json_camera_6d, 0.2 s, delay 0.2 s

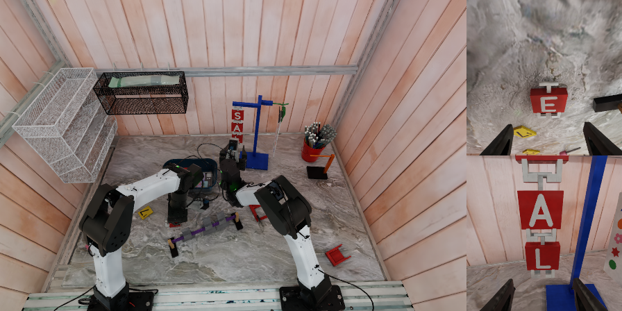R 10 -32 957, 16 -76 63, 99 12 -11, 60. L -220 228 898, -25 65 72, 17 76 -63, 71. Camera 893, 0 -64 -77
{"right": {"position": [0.010, -0.032, 0.957], "rotation": [-0.003, -0.641, -0.768, 0.987, 0.122, -0.105], "gripper": 0.060}, "left": {"position": [-0.220, 0.228, 0.898], "rotation": [0.955, 0.036, 0.295, 0.167, 0.758, -0.630], "gripper": 0.071}}

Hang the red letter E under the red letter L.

{"right": {"position": [0.010, -0.032, 0.957], "rotation": [-0.004, -0.643, -0.766, 0.987, 0.121, -0.106], "gripper": 0.060}, "left": {"position": [-0.222, 0.228, 0.896], "rotation": [0.953, 0.035, 0.302, 0.172, 0.755, -0.632], "gripper": 0.072}}
